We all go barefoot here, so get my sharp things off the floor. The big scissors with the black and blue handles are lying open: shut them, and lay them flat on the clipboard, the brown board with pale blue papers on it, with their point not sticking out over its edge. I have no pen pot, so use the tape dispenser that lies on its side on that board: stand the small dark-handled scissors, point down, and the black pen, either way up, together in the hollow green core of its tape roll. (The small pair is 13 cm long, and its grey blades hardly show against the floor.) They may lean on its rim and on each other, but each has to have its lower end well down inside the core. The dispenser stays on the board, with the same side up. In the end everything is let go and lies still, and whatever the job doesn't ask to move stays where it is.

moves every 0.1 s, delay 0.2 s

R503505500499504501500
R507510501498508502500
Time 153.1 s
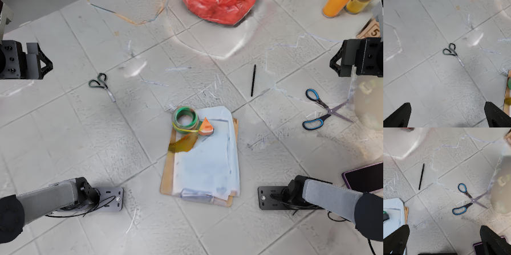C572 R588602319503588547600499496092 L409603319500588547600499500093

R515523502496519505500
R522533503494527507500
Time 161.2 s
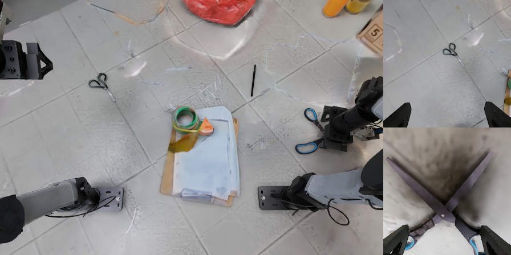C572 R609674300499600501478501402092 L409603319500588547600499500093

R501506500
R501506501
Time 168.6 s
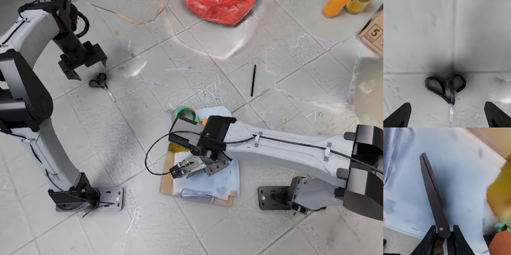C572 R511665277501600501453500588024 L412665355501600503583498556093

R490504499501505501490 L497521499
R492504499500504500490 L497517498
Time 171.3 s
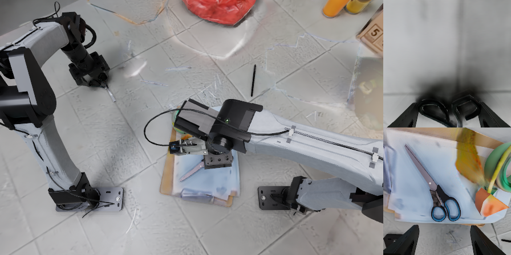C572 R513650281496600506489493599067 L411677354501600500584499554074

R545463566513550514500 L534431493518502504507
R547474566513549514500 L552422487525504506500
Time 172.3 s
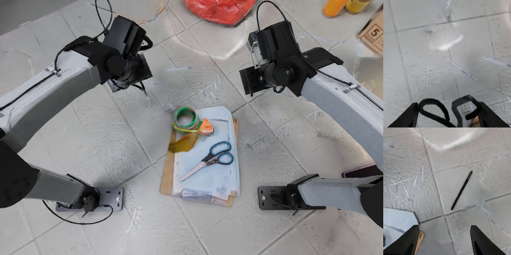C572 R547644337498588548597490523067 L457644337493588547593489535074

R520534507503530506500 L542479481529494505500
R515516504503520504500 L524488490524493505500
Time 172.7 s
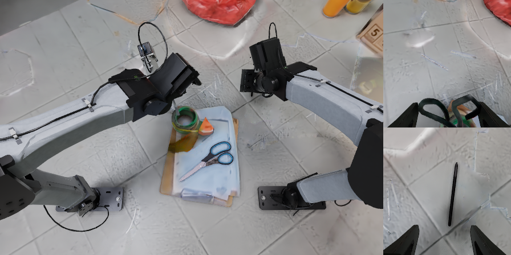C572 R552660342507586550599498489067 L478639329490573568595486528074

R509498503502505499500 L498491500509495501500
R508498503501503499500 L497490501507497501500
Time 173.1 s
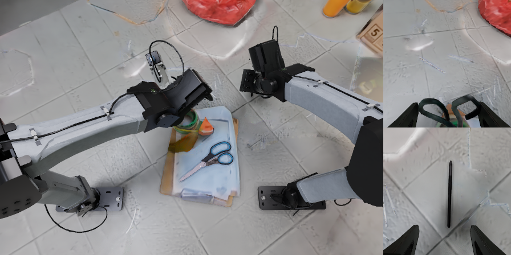C572 R553661342509586550598500483067 L480640328486566574594486531074

R503499501 L500492499504499500500
R502499501 L500493499503499500500
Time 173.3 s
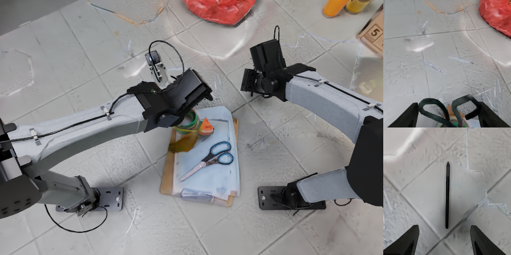C572 R554660342510586550598500481067 L480639328485565574594486531074

L499495499
L499496500
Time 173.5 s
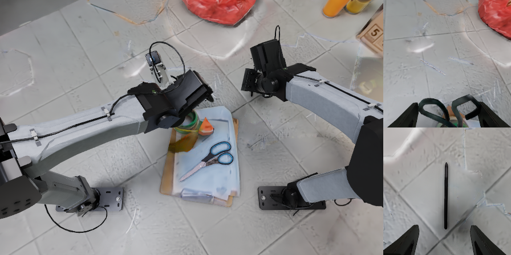C572 R555660342511586550598499480067 L480639328484564575594486531074

L500496500
L500497500
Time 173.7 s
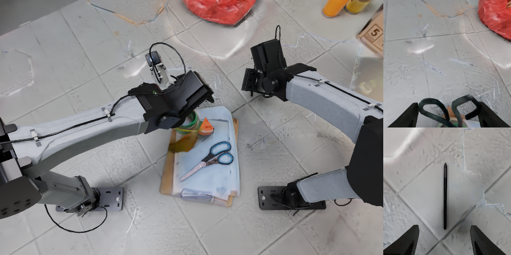C572 R555660342511586550598499480067 L480638328484563576594486532074

L500497499
L500498499
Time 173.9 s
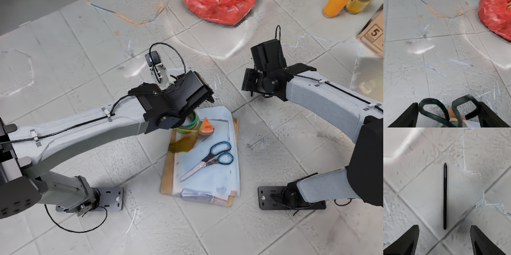C572 R555660343511586550598499480067 L480638328483563576594486532074

L500498499
L500498500
L500497500
L500498500
L501497500
L501497500
L501498500
L501498500
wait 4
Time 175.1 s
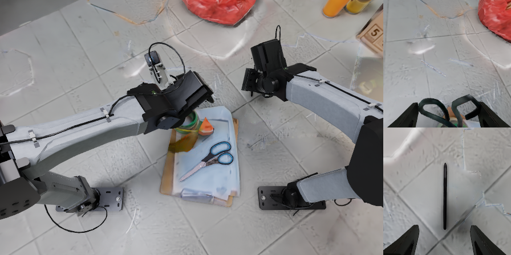C572 R555660343511586550598499480067 L480638328484563576594486532074

R500509502 L503503500500501501500
R500519505 L504507499499501502500
R502533503 L506514497498502504500
R504540499495499499500 L508520496497503505500
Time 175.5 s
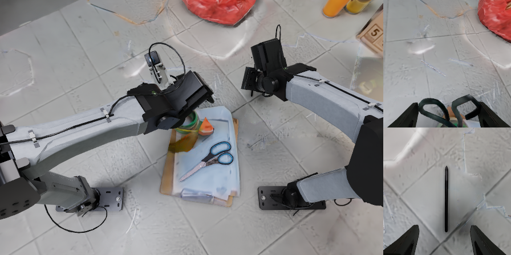C572 R555660344510584553598501479067 L480638328484563576594486532074

R504537497495499499500 L508524496496503506500
R502528497496499499500 L507528496495503508500
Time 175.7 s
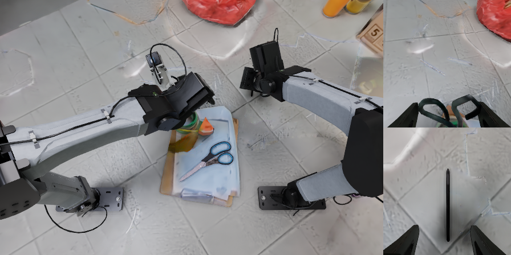C572 R555663346510583554598502479067 L481638327484563576594486531074

R500522495497498500500 L507528496495502508500
R500518495497498500500 L507527496495502507500
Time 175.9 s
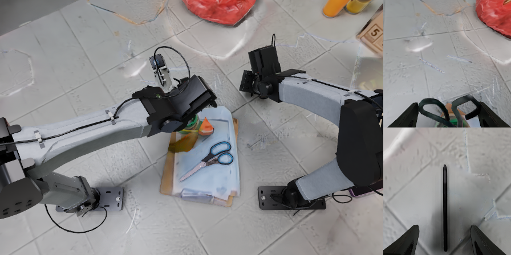C572 R556669347511584553598501478067 L482639326485563576595487529074

R500516494497498500500 L505524496496502506500
R499514494496498500500 L503519498497501505500
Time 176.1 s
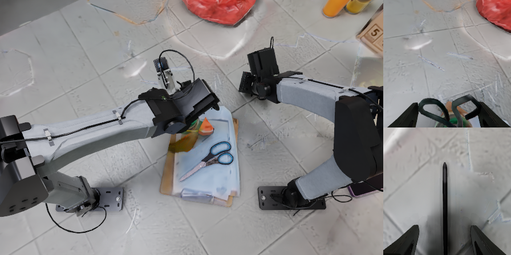C572 R556672347511584553598501478067 L483642326484564575595490529074

R499511494496498500500 L503518498497501505500
R499509494497498500500 L503520498497501505500
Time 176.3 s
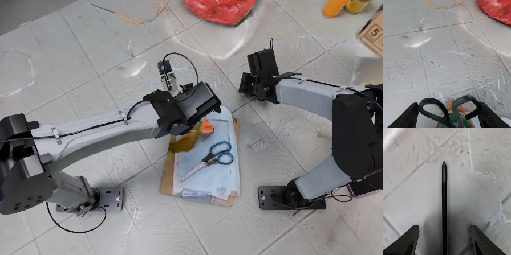C572 R556673348512584553598501478067 L484644325483564575596493528074

R499507495497498500500 L504520498497502505500
R499507494497498500500 L504520498497502505500
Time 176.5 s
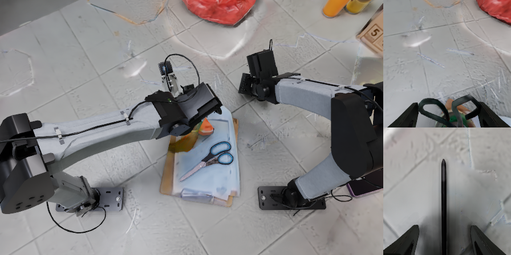C572 R556674347512584552598500478067 L485645325483565574596494527074

R499507494497498500500 L503519498497501505500
R499506495498498500500 L502517499497501505500
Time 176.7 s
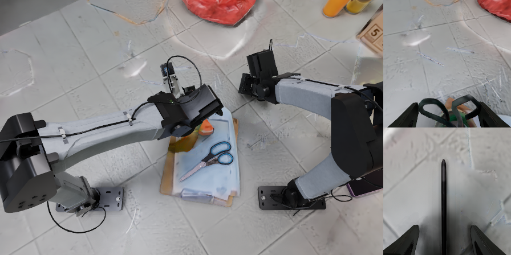C572 R556674347512584552598500478067 L485646324483565574596495526074

R499505496 L501515500497500504500
R500503498 L500512500498500503500
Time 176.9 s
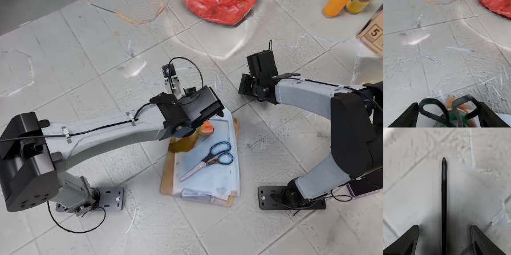C572 R556675347511585552598500479067 L485647324483565574597496526074

R500502499 L500512500498500503500
R500502499 L500512500498500503500
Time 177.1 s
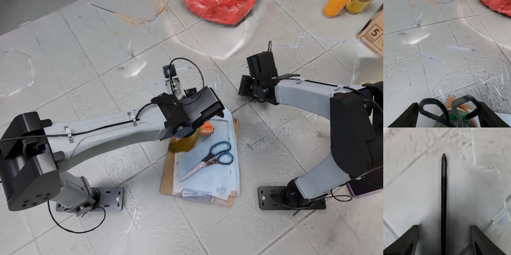C572 R556675346511585551598500479067 L486648324482565574597497526074

R500502499 L500510500498500503500
R500501498 L500506500
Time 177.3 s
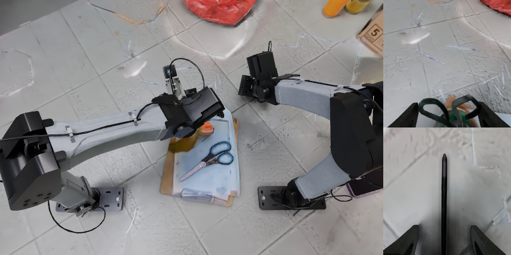C572 R556675346511585551598500480067 L485648324482566573597497526074

R500501498
R500501499
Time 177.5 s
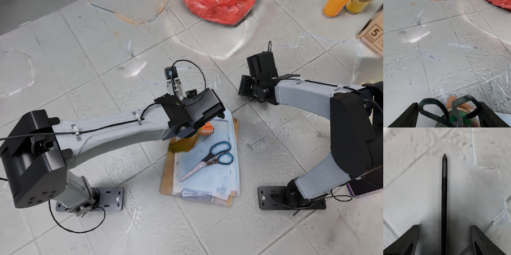C572 R556675346511585551598500480067 L485651324481566573597500526074

R500501498
R500501498
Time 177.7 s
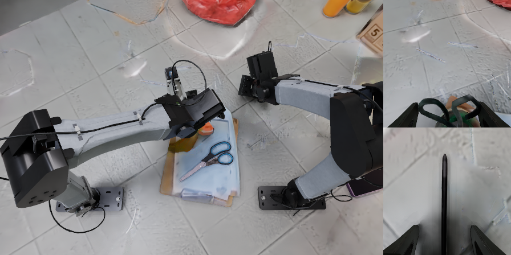C572 R556675346511585551598500480067 L485651324480566572597500526074

R500501498
R500501499
R500502498499500500495 L500500500500500500519
R500501499499500500495 L500500500500500500519
R500501499499500500490 L501497499500500500510
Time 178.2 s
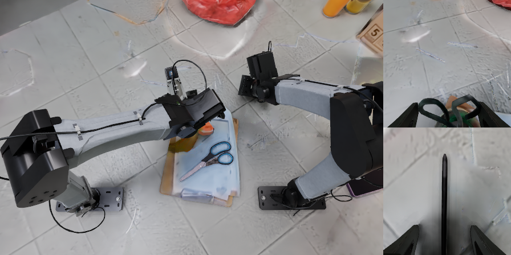C572 R556675346511585551598500480066 L486651324481566572597500526078

R500501499499500500490 L501495497
R500501499499500500490 L498486494500501499500
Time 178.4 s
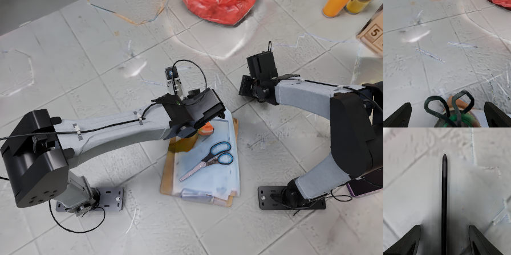C572 R556675346511585551598500480061 L486651324480566572597500526092

R500501499499500500490 L495477491499502498500
R500501499499500500490 L483464494497504495500
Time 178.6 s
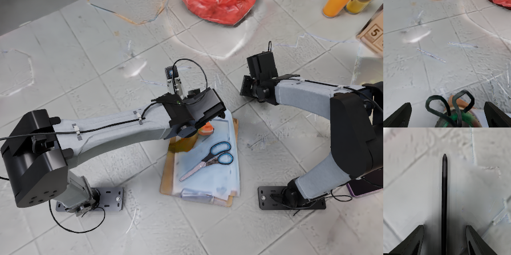C572 R556675346511585551598500480053 L485650323480567572597502526092

R500501500500501500490 L475450498496506491500
R500501500500501500490 L457448507492510491500
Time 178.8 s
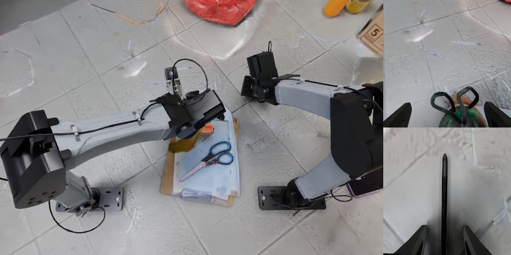C572 R556675346511585551598500480046 L484649322479568570597504525092

R500501500500501500490 L441457514488512493500
R500501500499500500490 L432472518485516495500
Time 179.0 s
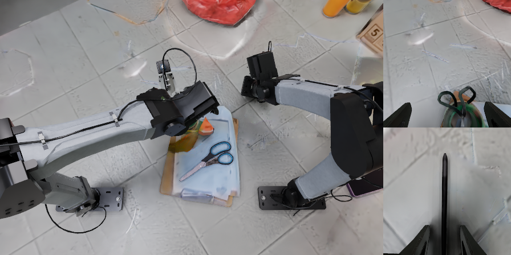C572 R556675346510585551598500480038 L480639322486570570597497523092

R500501500499500500490 L433484518483520496500
R500500500500500500490 L436494518482524496500
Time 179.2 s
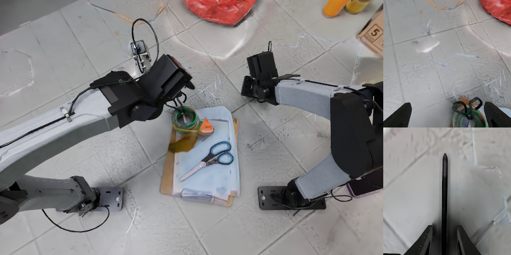C572 R556675346510585551598500480031 L469630326491573567597492522092

R500500501500501500490 L441495520482527494500
R500500500500501500490 L447493523485528490500
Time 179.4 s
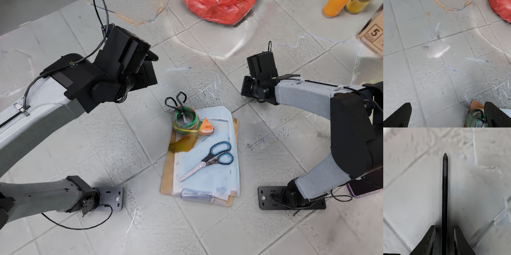C572 R556675346510585551598500480023 L454628331494579560598492520092

R501500501500500500491 L451495528487528488500
R501497501500500499493 L461506524489527489500
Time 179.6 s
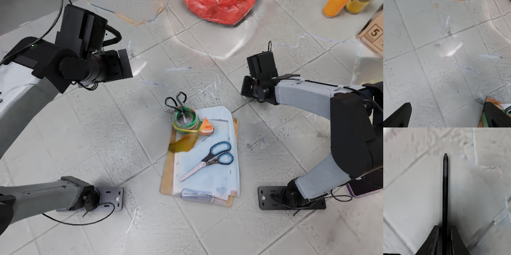C572 R555675346510585551598500480015 L441627335500586551598491516092

R501493500500500499495 L470510523492526489500
R498482498499501500495 L484508515496522490500
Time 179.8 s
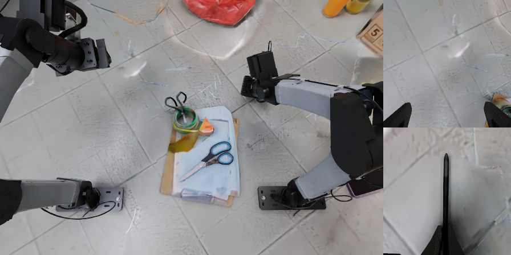C572 R555675346510585551598501480008 L429627339508590542599487510092

R494470495498502501495 L491505512500517492500
R481453491497504505495 L500500506502512494500
